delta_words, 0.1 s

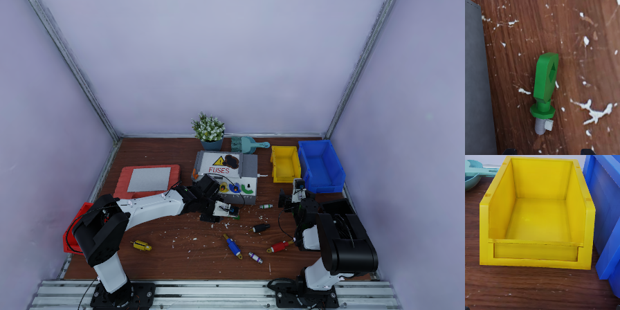R 244 801 473, 1 31 95, 100 -3 0, 91. L -50 822 387, 47 87 18, -19 30 -94, 41. Camera 877, -1 77 64, 100 1 0

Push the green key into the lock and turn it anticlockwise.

L right 6 down 7 away 4 tipaway 0 close 1
